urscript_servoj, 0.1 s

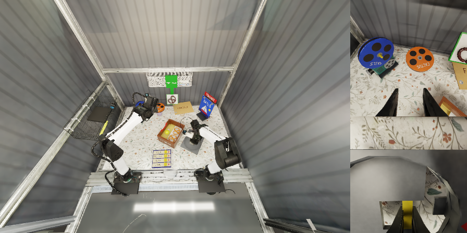R joints 16 87 53 -49 -4 -43, 256 -214 65, 8 12 -99, 87 -50 1, 12. L joints -33 102 104 -45 -35 -30, 452 131 308, 81 17 -56, 21 -98 2, 33. Camera -135 -67 901, 63 1 -78, -2 -100 -2
servoj([0.2747, 1.5241, 0.9233, -0.8548, -0.0742, -0.7580]) # right
rq_move(222) # right
servoj([-0.5724, 1.7860, 1.8148, -0.7845, -0.6192, -0.5227]) # left
rq_move(164) # left

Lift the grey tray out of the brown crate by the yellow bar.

servoj([0.2686, 1.5173, 0.8483, -0.7628, -0.0956, -0.7716]) # right
rq_move(255) # right
